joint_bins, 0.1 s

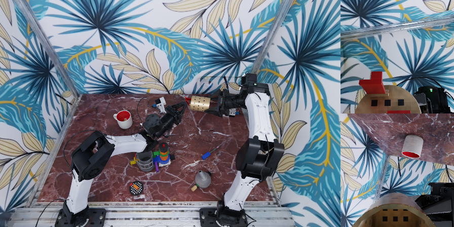R joints -12 106 111 -77 -55 94, 407 -247 295, 32 77 -55, -94 23 -23, 65. L joints -47 121 77 60 -2 -86, 417 -140 286, 68 -69 25, -21 14 97, 8. Camera -109 -65 883, 62 -1 -78, 0 -100 1

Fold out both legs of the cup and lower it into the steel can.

128 128 128 128 128 128 139 124 129 128 130 116 129 3
